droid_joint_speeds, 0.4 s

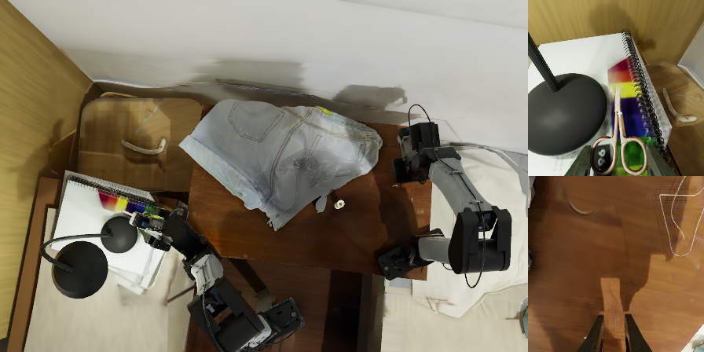R joints -22 87 42 -43 0 -4, 214 -314 20, 3 -1 -100, -31 -95 0, 20. L joints 13 104 36 38 -25 -14, 400 393 62, 67 58 -46, 66 -75 1, 49. Camera 208 132 1248, 14 -7 -99, -43 -90 0

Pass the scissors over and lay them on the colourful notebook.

[0.00, 0.00, 0.00, 0.00, 0.00, -0.01, 0.77, 0.00, 0.07, -0.01, 0.08, 0.00, 0.00, 0.51]
